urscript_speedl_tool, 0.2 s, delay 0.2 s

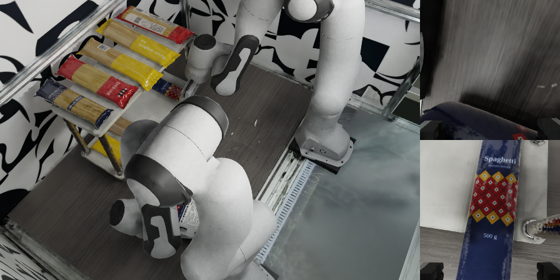R -89 1047 891, -21 97 10, 40 -1 92, 77. L -134 1127 350, 47 88 7, -87 45 19, 77. Camera 1177, -2 84 54, 100 2 0

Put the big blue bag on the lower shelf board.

speedl(in_tool([-0.063, 0.006, -0.022, 0.10, -0.22, -0.48]), a=5) # right
rq_move(1) # right
speedl(in_tool([-0.118, 0.027, 0.023, -0.22, 0.08, 0.43]), a=5) # left
rq_move(0) # left
